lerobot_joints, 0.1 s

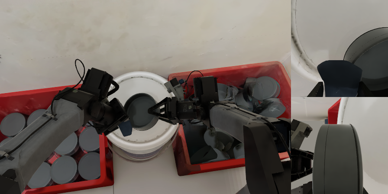R joints 8 103 47 -5 -66 26, 313 -33 82, 8 93 -36, 7 -37 -93, 43. L joints -19 91 59 -44 19 -53, 285 73 77, 11 -38 -92, 50 -78 38, 46. Camera 60 -4 718, 44 0 -90, -1 -100 0
{"right_j1.pos": 7.6, "right_j2.pos": 102.8, "right_j3.pos": 47.0, "right_j4.pos": -4.5, "right_j5.pos": -65.6, "right_j6.pos": 26.4, "right_grip.pos": 47, "left_j1.pos": -19.3, "left_j2.pos": 91.3, "left_j3.pos": 58.9, "left_j4.pos": -43.6, "left_j5.pos": 18.9, "left_j6.pos": -52.8, "left_grip.pos": 49}

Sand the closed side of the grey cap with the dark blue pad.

{"right_j1.pos": 7.6, "right_j2.pos": 102.7, "right_j3.pos": 46.7, "right_j4.pos": -4.7, "right_j5.pos": -68.1, "right_j6.pos": 25.7, "right_grip.pos": 0, "left_j1.pos": -14.6, "left_j2.pos": 103.1, "left_j3.pos": 74.7, "left_j4.pos": -50.0, "left_j5.pos": 24.0, "left_j6.pos": -20.6, "left_grip.pos": 4}
